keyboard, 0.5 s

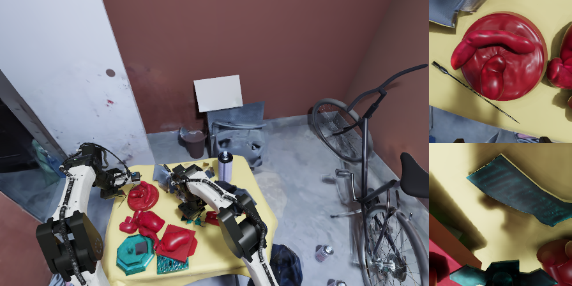R -91 816 384, -3 99 -11, 73 10 68, 11. L -377 739 468, 19 94 29, 21 25 -95, 51. Camera 889, -1 72 70, 100 2 0

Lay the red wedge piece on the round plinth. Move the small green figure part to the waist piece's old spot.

R> a3 f50 w2 i1 j1 x7
